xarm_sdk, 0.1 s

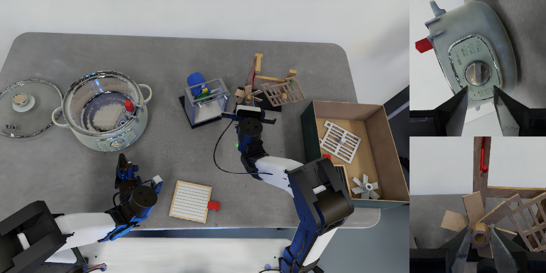R 492 -194 120, 97 -14 -17, -14 -99 0, 22. L 290 196 92, 92 35 -18, -27 23 -93, 29. Camera 15 -4 852, 42 -6 -90, -1 -100 6
right.set_servo_cartesian([492.0, -194.3, 119.6, -178.7, -80.0, -9.5])
right.set_gripper_position(212)
left.set_servo_cartesian([290.1, 196.0, 91.8, -101.1, 17.7, -72.3])
left.set_gripper_position(285)

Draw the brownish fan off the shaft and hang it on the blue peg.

right.set_servo_cartesian([499.7, -195.5, 114.4, -180.3, -79.5, -7.8])
right.set_gripper_position(0)
left.set_servo_cartesian([290.1, 196.2, 91.6, -101.2, 17.8, -72.3])
left.set_gripper_position(292)
